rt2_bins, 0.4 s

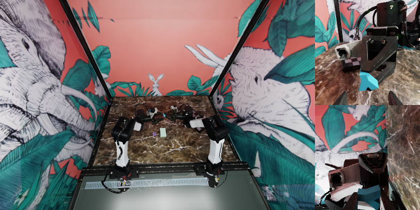R 381 -5 167, 17 98 -6, -12 -4 -99, 26. L 377 26 153, 18 -98 -2, -98 -18 5, 54. Camera -116 87 906, 63 -3 -77, -4 -100 1

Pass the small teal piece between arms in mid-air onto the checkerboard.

0 128 76 128 99 110 82 255 119 177 130 127 128 127 108
